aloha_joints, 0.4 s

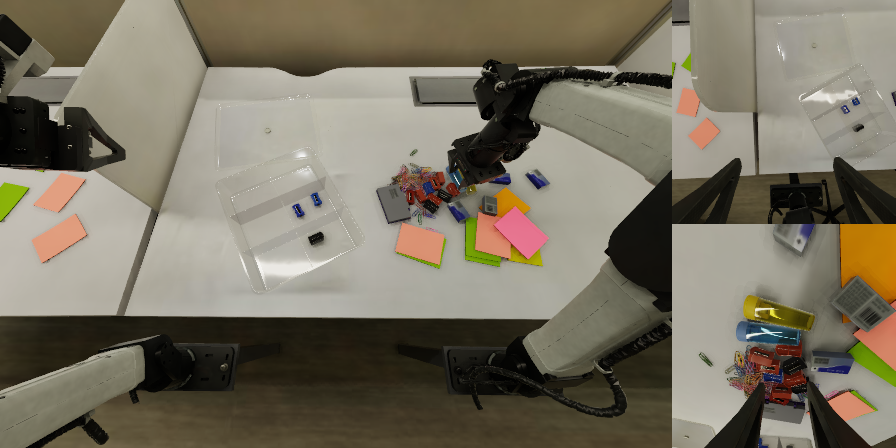R joints 5 114 90 -61 0 75, 396 -274 68, 9 1 -100, -93 -35 -9, 43. L joints 12 77 97 -84 7 12, 275 348 296, 46 -2 -89, -3 -100 1, 94. Camera 57 5 554, 41 1 -91, 1 -100 -1
[0.206, 1.344, 1.695, -1.460, 0.118, 0.206, 1.00, 0.088, 1.993, 1.570, -1.058, -0.007, 1.303, 0.46]

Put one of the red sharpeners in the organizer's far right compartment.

[0.206, 1.344, 1.695, -1.460, 0.118, 0.206, 1.00, 0.061, 2.026, 1.580, -1.059, -0.010, 1.281, 0.45]
